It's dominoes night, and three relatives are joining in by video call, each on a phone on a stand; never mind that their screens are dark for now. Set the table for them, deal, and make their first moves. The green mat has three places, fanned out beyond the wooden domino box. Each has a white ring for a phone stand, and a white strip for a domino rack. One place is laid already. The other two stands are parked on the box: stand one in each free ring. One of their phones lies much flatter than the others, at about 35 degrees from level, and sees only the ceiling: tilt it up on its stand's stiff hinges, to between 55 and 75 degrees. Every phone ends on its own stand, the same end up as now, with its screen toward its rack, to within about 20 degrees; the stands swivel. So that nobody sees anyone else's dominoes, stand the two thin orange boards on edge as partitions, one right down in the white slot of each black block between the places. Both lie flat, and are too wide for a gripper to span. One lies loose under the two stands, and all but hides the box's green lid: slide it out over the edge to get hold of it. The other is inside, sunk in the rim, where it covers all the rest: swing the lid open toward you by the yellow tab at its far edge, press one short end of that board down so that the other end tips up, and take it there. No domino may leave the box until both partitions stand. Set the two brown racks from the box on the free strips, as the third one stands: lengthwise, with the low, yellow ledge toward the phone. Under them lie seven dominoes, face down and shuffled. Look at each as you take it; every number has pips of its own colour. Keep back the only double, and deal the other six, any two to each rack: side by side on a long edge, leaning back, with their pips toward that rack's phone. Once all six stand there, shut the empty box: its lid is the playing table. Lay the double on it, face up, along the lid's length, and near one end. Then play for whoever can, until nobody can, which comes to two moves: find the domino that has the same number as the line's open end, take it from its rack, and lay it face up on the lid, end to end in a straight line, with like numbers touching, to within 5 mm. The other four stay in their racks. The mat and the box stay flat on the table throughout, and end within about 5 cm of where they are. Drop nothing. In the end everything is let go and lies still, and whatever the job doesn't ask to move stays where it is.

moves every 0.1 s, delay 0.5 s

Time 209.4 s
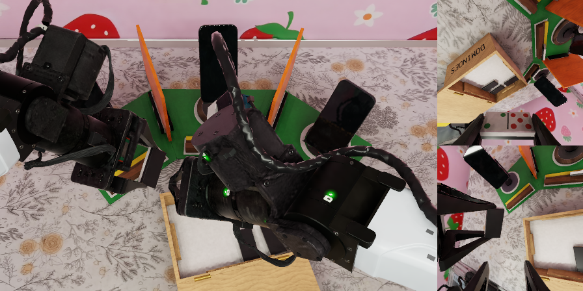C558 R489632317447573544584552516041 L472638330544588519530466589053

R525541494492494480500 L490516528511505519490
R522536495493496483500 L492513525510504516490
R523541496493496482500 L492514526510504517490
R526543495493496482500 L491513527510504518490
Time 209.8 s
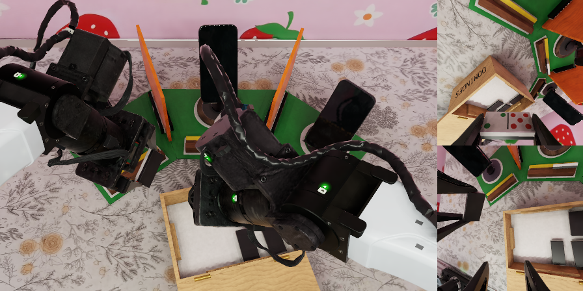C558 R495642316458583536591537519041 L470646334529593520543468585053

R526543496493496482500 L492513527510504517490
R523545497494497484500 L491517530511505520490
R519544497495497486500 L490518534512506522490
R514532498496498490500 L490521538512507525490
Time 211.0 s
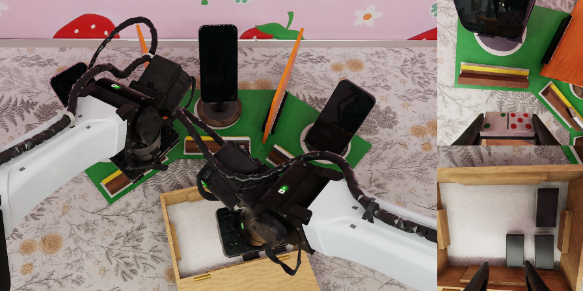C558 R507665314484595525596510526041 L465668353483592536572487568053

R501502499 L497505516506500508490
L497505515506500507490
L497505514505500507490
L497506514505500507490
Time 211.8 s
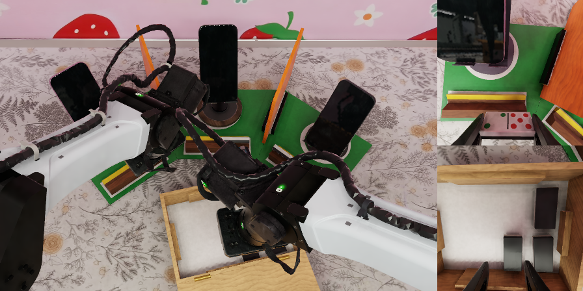C558 R508667314485596524596508525041 L464673359473586542577493564053

L498499509504499503490
L498499508504499503490
L499499507503499503490
L499499505502499502490
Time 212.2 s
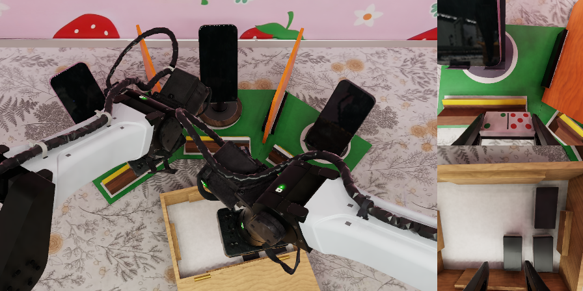C558 R508667314486596524596508525041 L464675360471586543577494563053

L500499503
hold
hold
hold
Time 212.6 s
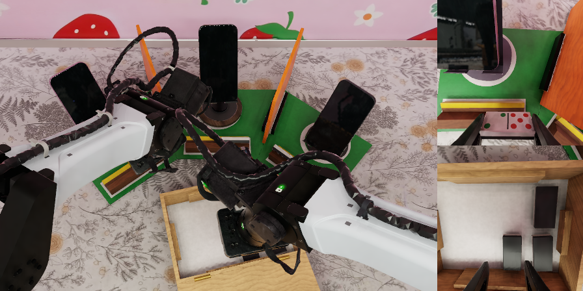C558 R508667314486596524596508525041 L464675361470584545577494563053

hold
R501507499498500498500 L500506498499500500490
R502514500497501496500 L501510496498500501490
R503518500496501495500 L501512496497500501490
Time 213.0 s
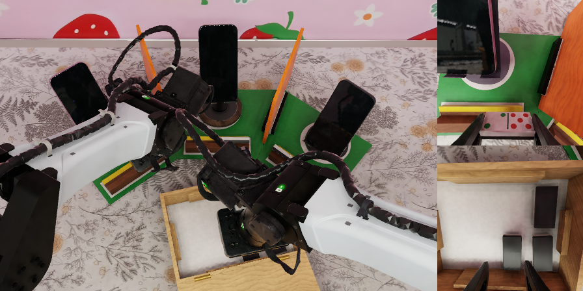C558 R508667314486596524596508525041 L464674362468583546577494564053

R502514500497501496500 L500512495497500501490
R501508501 L499511496497500501490
R500505501499500499500 L498508496
R500506501499500499500 L498509496497500501490
R501508500498500498500 L498510496497500501490
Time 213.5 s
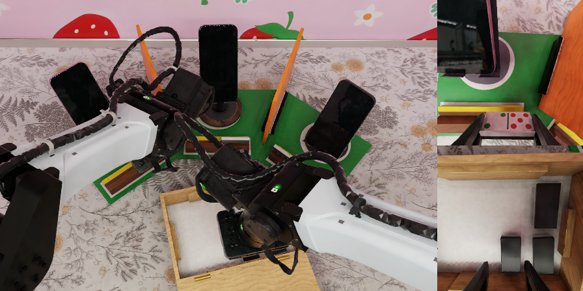C558 R509671313490597520597505525041 L464676362468583545577496563053

R500508500 L498511496497500501490
R500507500499500498500 L498510496497500501490
R499504500 L499506496
R499502501 L499504497
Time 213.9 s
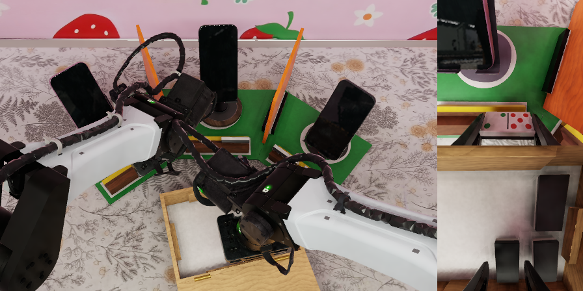C558 R510674313492598518597503524041 L464678361467584544577497563053

R498499501 L499503497
R498499501 L499502497
R498499501 L499502497
R498499501 L499503497
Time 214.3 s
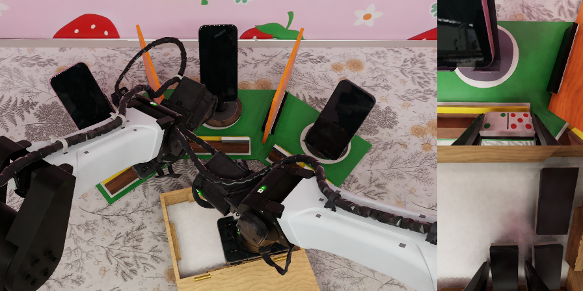C558 R510677313495599516597501524041 L464681361466584542578500563053

R498499502 L499502497
R498499502 L499502497
R499499502 L499502497
L499502497
L499502498
L499502498
L500502498
L500502499
L500502499
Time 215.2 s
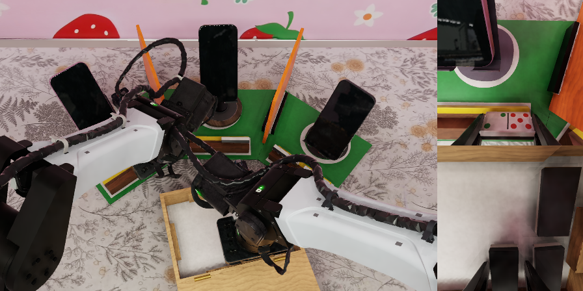C558 R510677313495598517597501524041 L464681361466584542578500563053

L500502499
L500502499
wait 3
R499500500500500501478 L500501499499500500514
R499499500500500501478 L500501499499500500511
R499499500500500501489 L500501499500500500507
R499500499500500501493
R499500499500500501493 L500498501
R499500499500500501494 L500497501
R500500499499500500504 L500497501
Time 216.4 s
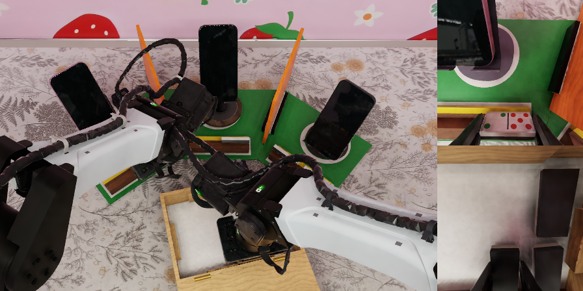C558 R510677313495598517597501524026 L464681360466585541578500563064

L500497501
R500500499499500500490 L500498501
L500498501
R500500499499500500504 L500498501
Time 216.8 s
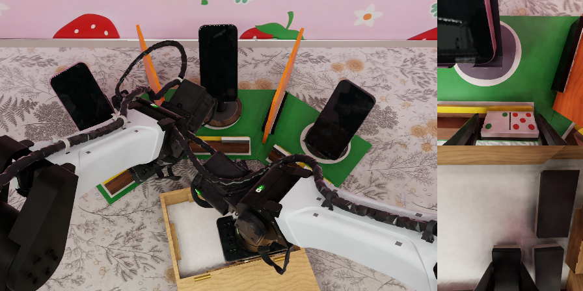C558 R510677313495598517597501524026 L464682360466585541578501563064

L500498501
L500498501
L500498501
L500498501
L500498501
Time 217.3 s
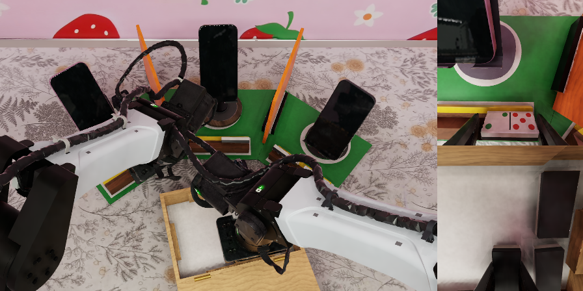C558 R510677313495598517597501524026 L464682360466585541578501563064

L500498501
L500498501
L500498501
hold
L500498500
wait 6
R500488500 L501487503503500498500
R500477500 L502475504505500496500
R500464500 L504462505507499494500
R501457499 L505453506508499492500
R498459501503502508500 L504455495503497487513
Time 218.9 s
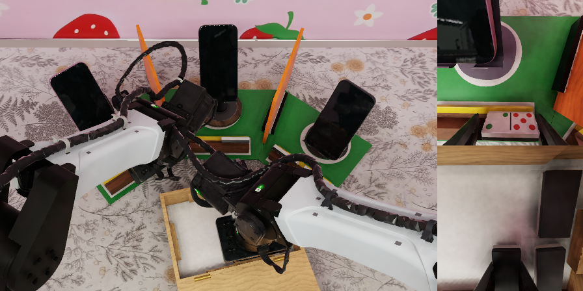C558 R510677313494598516597501524026 L463682360466585541578501563064

R494463504506503515500 L503459484498495482513
R489470507507505521500 L503464476494494477507
R485478511508505524500 L504469471491493475500
R480484514509505526500 L502475469489492474500
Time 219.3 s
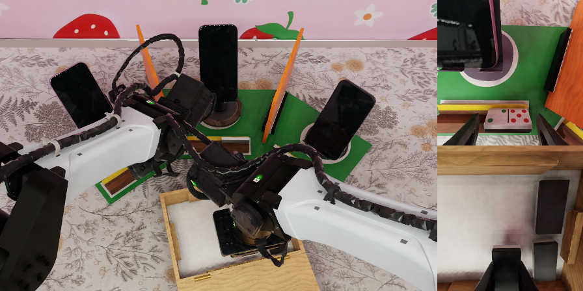C558 R508669314494598516597502524026 L464672361470583546577493563067

R476484516510505527500 L503482467487492474500
R473480518512505529500 L506485467486492473500
R471476520513505531500 L509485468486491473500
R471473521514506531500 L513483470487491472500
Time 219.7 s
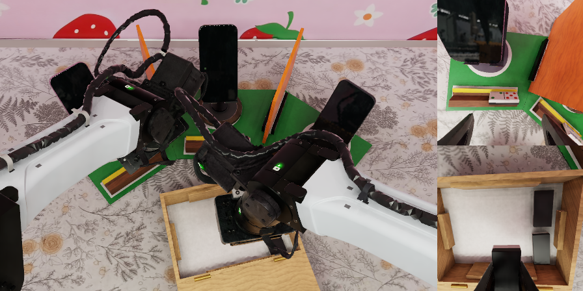C558 R506662316479595522597517520026 L466658355484588545571479567076

R470471522514506532500 L516482470488491472500
R469469523514506532500 L520482470488491472500
R470467523515505533500 L523481470488490472500
R470464524515505533500 L528482470489489472500
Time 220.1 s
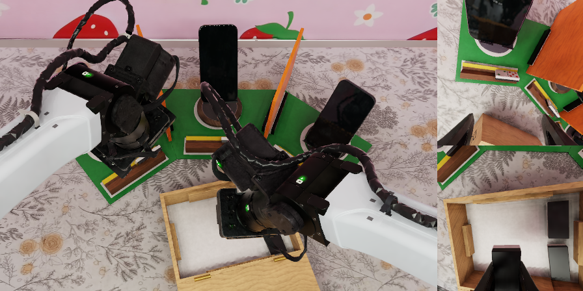C558 R501661319461587529592536516026 L466652347503593536559470575076

R471462523515505532500 L529485471490490473500
R476463519513504526500 L525488479492492479500
R478467518513504525500 L527493487494493481500
R480473516512503523500 L528497492496495483500
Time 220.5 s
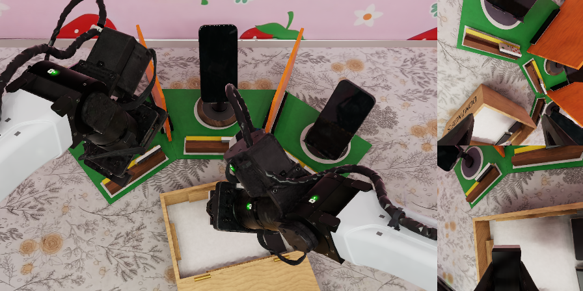C558 R495660323446575538584553514026 L470646341520593530546464581076

R482479514510503521500 L526500493496496485500
R487483509508502516500 L521501498498497488500
R491483506507501512500 L517499503500498490500
R495484503506500508500 L514501505500499492500
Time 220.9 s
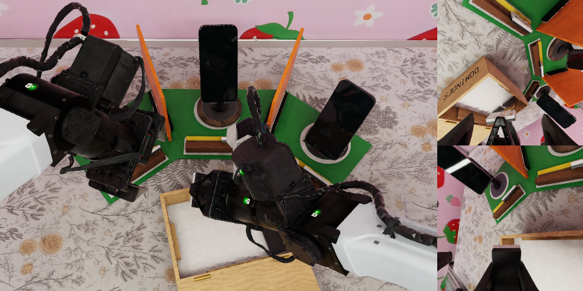C558 R489654329433557548570570515026 L474643333534590526530463588076

R497488502505500506500 L513501505500500494500
R498491501504500505500 L513502505500501495500
R499492501504500504500 L513506504499501495500
R499493501504499503490 L511508503499501496500
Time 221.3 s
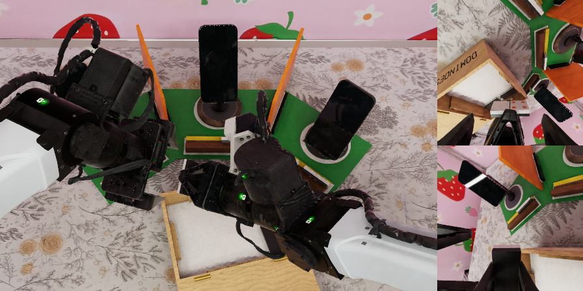C558 R485652332428545553560578517026 L479646331541588525523464590076

R499493500503499503490 L509508502498501496500
R499494500502499502504 L508507502498501497500
R499496499 L508505502498501497500
R500497500 L507505502497501497500
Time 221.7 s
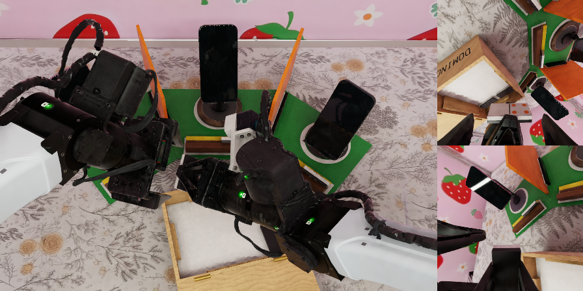C558 R485651333427542554559579518026 L481646332542587527522461590076

R500498500 L507506502497501497500
L506505501498501497500
L505501501
R500498500501500500490 L503499501
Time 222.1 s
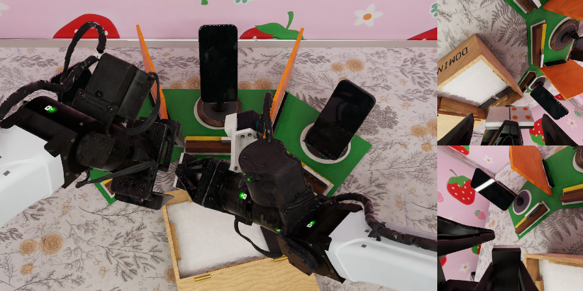C558 R484649333426540554557580520026 L481647333543586527522461589076

hold
R500499500501500500504
R501498500
hold
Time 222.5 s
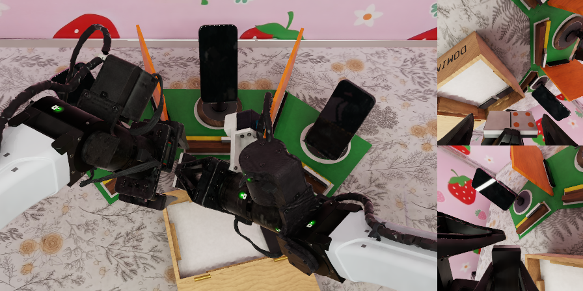C558 R484649332425539554556580520026 L483648333545586525522462590076

hold
L499500500499500501469
R500499500500500500490 L498500500499500501469
R500498500500500500504 L499500500499500501484
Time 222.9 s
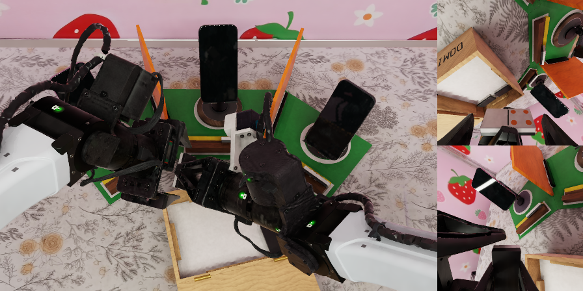C558 R484649332425539554557580520026 L483648333546585525522462590076

R500498500 L499500500500500501493
R500498500 L499500499500500501493
R500498500500500500490 L499500500500500501493
R500498500
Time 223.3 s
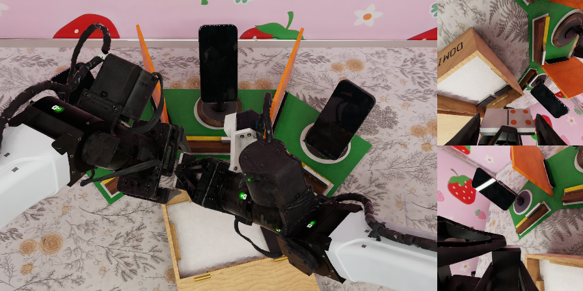C558 R484650332425540554557580520026 L483648333546585525522462590053

R500498500500500500504
hold
hold
R500499500500500500490
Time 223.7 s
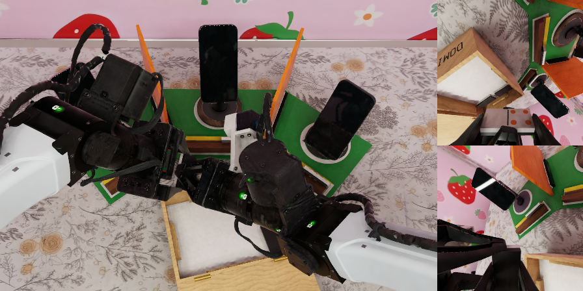C558 R484650332425540554557580520026 L484648333546585525522462590053

hold
R500499501500500500504
R499499500500500500516
R499499500500500500516
